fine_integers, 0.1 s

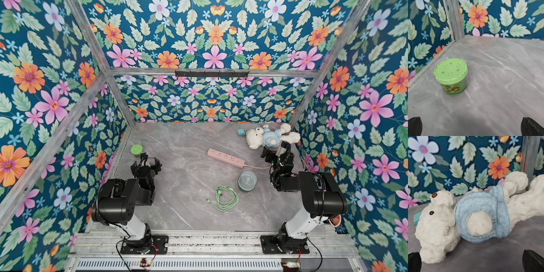R 439 -343 120, 97 -14 -20, -17 -97 -15, 94. L 374 365 91, 91 33 -25, 32 -94 -10, 94. Camera -101 55 881, 64 -1 -77, 0 -100 1
43932,-34326,12025,-24060,3541,-19814,9360,37390,36473,9087,-22660,-2805,-17329,9360

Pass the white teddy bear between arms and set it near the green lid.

44679,-34564,11891,-23997,3625,-19870,9360,37391,36474,9090,-22659,-2805,-17331,9360
